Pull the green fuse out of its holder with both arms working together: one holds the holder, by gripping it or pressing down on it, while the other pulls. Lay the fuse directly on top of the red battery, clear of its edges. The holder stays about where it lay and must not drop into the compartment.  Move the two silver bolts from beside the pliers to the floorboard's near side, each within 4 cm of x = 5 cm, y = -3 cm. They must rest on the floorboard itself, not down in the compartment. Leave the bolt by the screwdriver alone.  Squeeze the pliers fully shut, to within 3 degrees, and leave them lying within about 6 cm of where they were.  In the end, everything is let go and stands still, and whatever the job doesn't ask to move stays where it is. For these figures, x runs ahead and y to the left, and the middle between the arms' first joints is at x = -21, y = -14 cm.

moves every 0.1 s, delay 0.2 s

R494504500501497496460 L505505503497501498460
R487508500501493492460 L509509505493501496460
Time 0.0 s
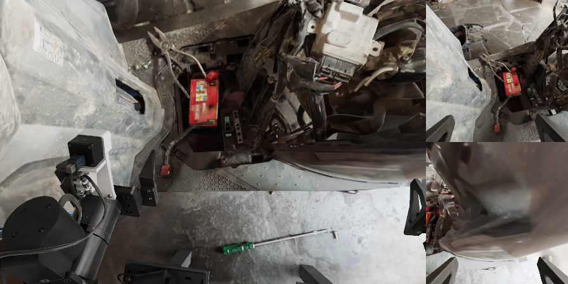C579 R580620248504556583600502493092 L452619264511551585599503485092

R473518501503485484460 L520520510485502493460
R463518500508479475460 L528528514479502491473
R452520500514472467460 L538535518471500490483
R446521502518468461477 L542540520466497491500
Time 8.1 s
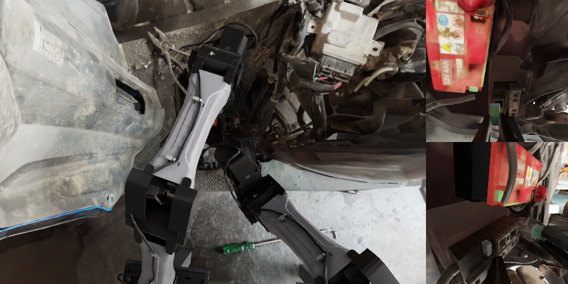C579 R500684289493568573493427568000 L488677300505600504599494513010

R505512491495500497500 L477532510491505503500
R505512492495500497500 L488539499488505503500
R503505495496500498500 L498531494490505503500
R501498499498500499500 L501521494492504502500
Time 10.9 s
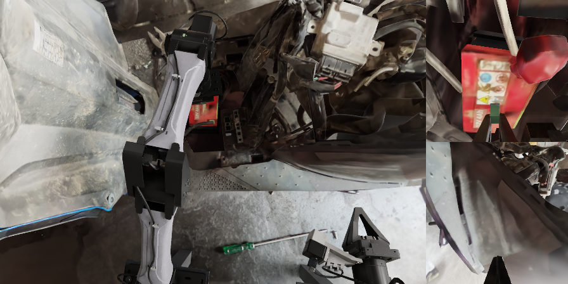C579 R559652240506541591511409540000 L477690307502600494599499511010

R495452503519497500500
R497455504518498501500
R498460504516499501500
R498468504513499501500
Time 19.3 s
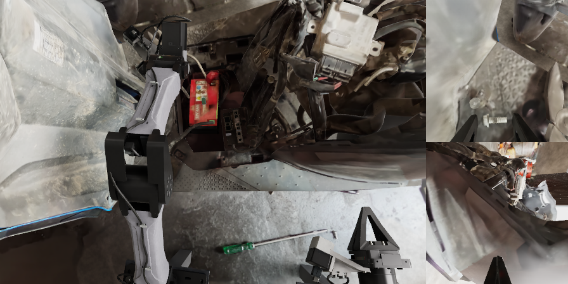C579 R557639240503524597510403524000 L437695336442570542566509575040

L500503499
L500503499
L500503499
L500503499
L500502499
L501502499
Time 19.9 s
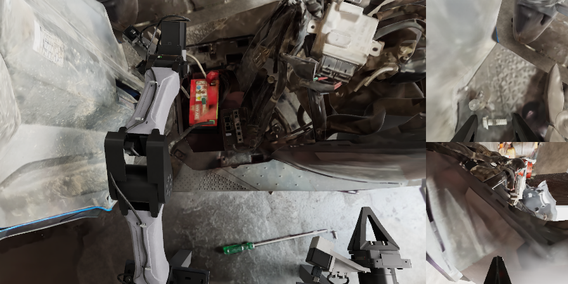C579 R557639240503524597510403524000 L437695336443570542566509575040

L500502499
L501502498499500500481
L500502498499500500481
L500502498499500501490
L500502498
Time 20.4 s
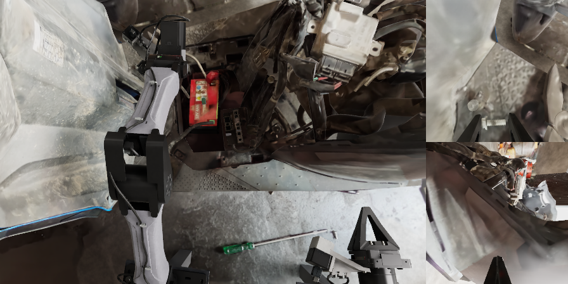C579 R557639240503524597510403524000 L437695337443571543566508574026

L499501498
L500501498
L500501498499499501506
L500502498
L499494498500499501500
L500486498502500501500
L500468499505500500500
L500451499508500500500
L500432497511500500500
L501414498515500499500
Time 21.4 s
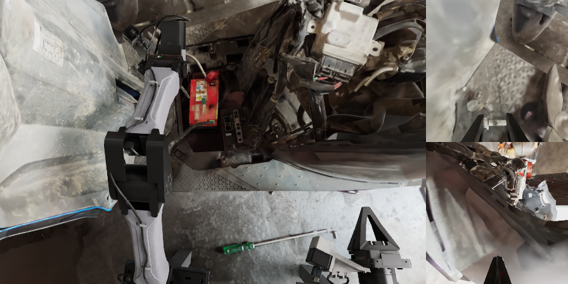C579 R557639240503524597510403524000 L437695336443571542566508574026

L514413485517501498500
L527422469516502497500
L539443453514503496500
L549456452515504495500
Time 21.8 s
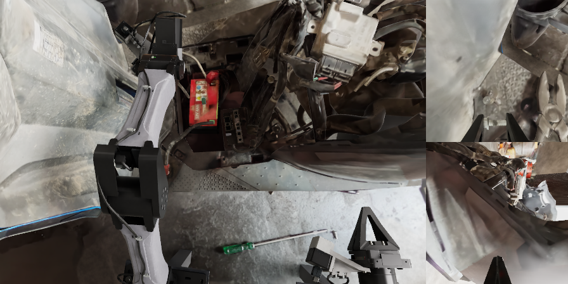C579 R557639240503524597510403524000 L439680326444570545567506574026

L551464451516505494500
L547465451518505493500
L543465451519505492500
L542465451520506491500
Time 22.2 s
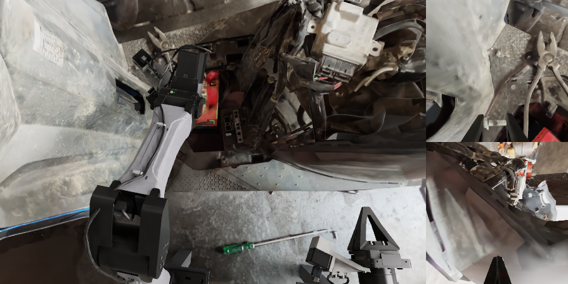C579 R557639240503524597510403524000 L454680305451572549574504567026

L543468451520508490500
L542472449519510490500
L542476447519512488500
L542478445519514487500
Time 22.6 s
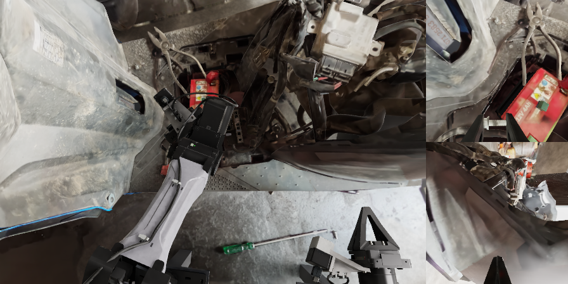C579 R557639240503524597510403524000 L466679287460571558581498558026

L540482447518515486500
L538485451517516485500
L530496465511512490500
L523507476506509494500
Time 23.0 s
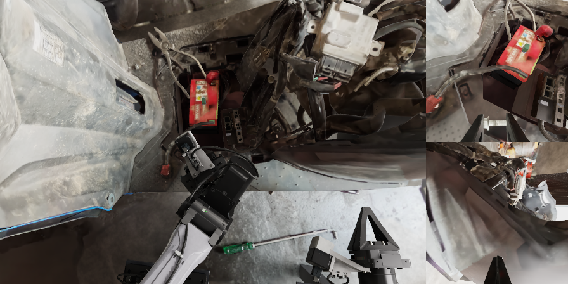C579 R557639240503524597510403524000 L479679265479569569591488539026

L515512490503504499500
L508515496501501502500
L505509502502499501500
L504502504504498499500
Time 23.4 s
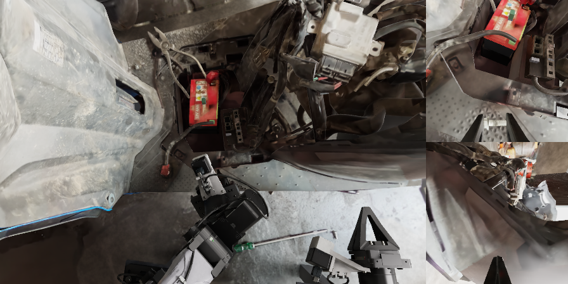C579 R557639240503524597510403524000 L484688257483572567595495529026

L504496505505498498500
L504495505505498498500
L503495504504498498500
L503495504504498499500
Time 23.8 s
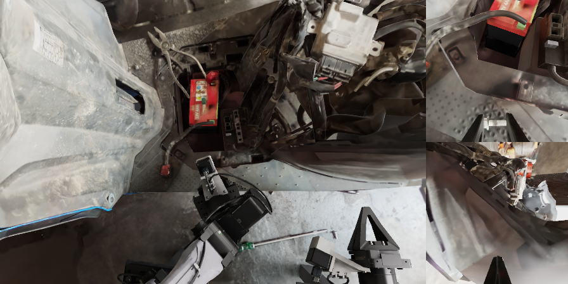C579 R557639240503524597510403524000 L483692256480574564595500530026

L503496503503499499500
L502499501501499500500
L502499499
L502499499
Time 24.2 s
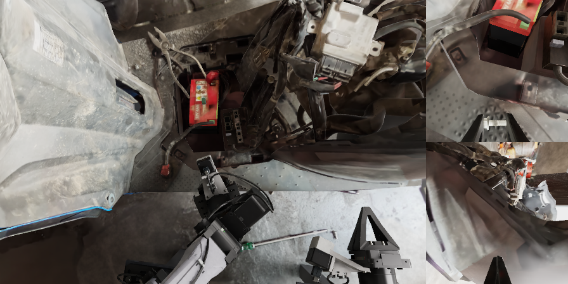C579 R557639240503524597510403524000 L482692257477573565595502531026

L503499498501500497500
L503499498501500497500
L503499498500500497500
L503499498500500497500
L503499498500500497500
L503499498500500497500
L503499498
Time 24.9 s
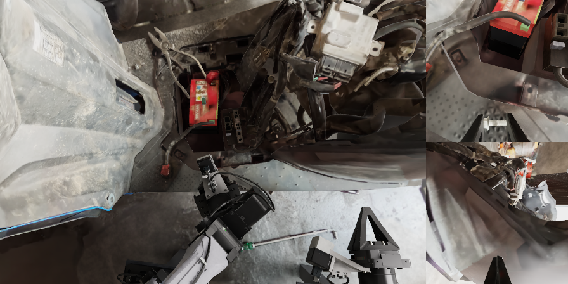C579 R557639240503524597510403524000 L482692257477572565595502532026

L503499498
L502499498
L502499498
L501499499
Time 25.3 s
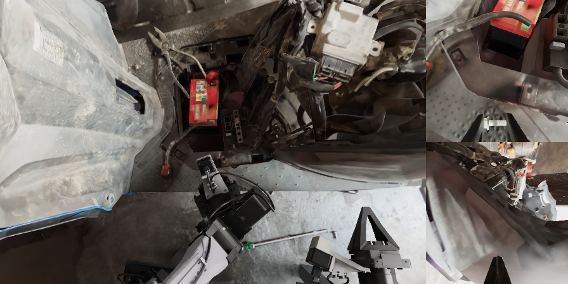C579 R557639240503524597510403524000 L482692257477573565595501532026

hold
hold
hold
hold
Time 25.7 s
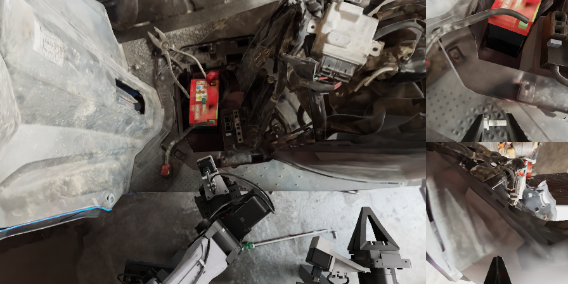C579 R557639240503524597510403524000 L483692257479573565595500531026

L499499501501500501540
L499499501501500501540
L499500500501500501540
L499501500500500501523
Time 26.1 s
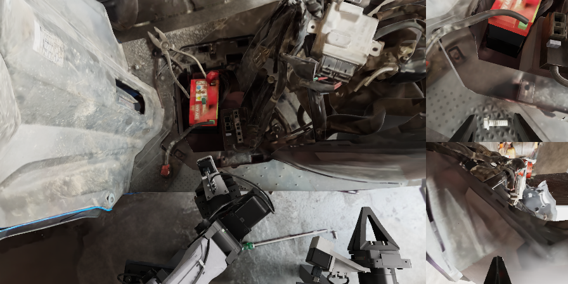C579 R557639240503524597510403524000 L483691257479573565595500531069

L499502499500500501514
L499502499
L500502499
L500502499
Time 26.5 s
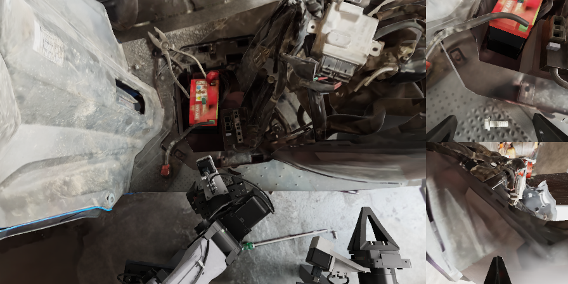C579 R557639240503524597510403524000 L483691257478572566595500532087

L500502499
L500502499
L500502499
L500494499502500497500
L500486499504500494500
L500471500509500489500
L502456504514500484500
L493450520514494486500
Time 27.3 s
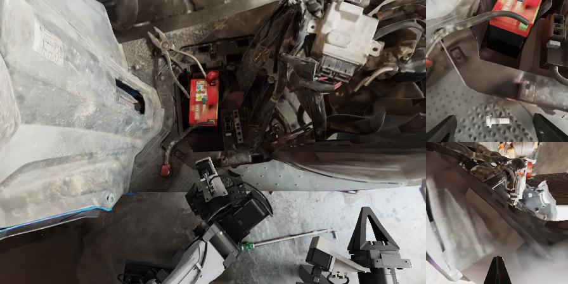C579 R557639240503524597510403524000 L483690255482572567595496531087

L483452533511489491500
L468467552502484500500
L463471567497482505500
L460476576494485507500
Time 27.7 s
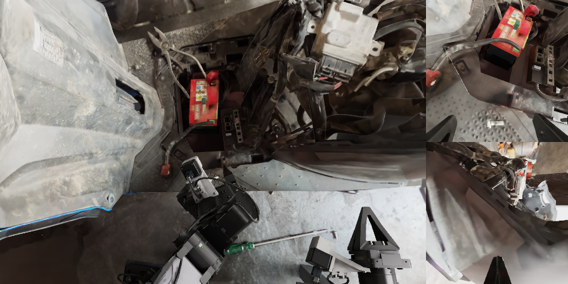C579 R557639240503524597510403524000 L478680262483568571591483539087

L459480575492488507500
L461482575493492505500
L465483577494495504500
L474486579497499503500
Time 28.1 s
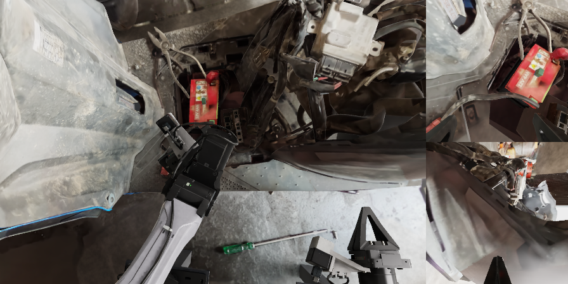C579 R557639240503524597510403524000 L463677288465574557582495557087

L481489580498501502500
L493492580501503501500
L501493581503504501500
L505494574505504501500
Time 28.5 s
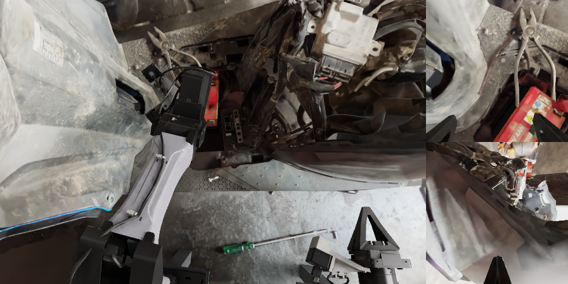C579 R557639240503524597510403524000 L459678313464576554582498557087

L506494568507503500500
L499499554506501500500
L493502546505499501500
L487505532503498501500
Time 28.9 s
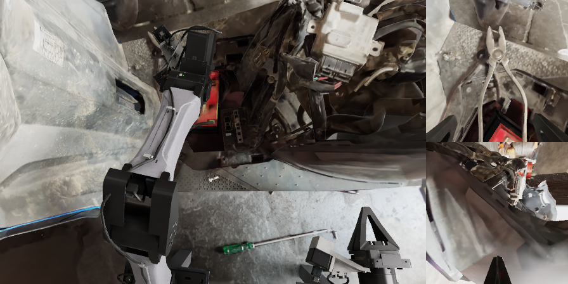C579 R557639240503524597510403524000 L463681331468575558585496553087

L484506523502497501500
L483503516502497501500
L484499516503497501500
L487493515504497501500
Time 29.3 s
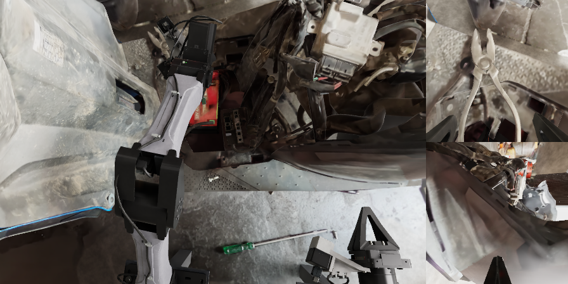C579 R557639240503524597510403524000 L462688336467576556585498553087

L489489515505497501500
L490486514505497501500
L490486514505497501500
L489487513505497501500
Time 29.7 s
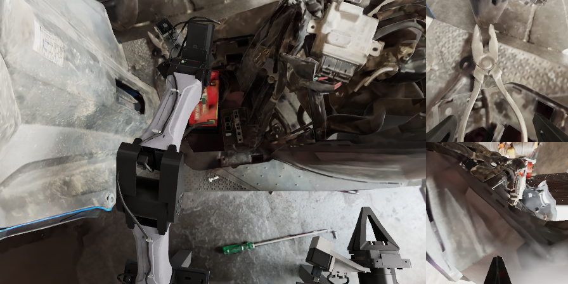C579 R557639240503524597510403524000 L461689337467576555585498553087

L489488512504497501500
L489490509504497501500
L491493506503498501500
L495496502
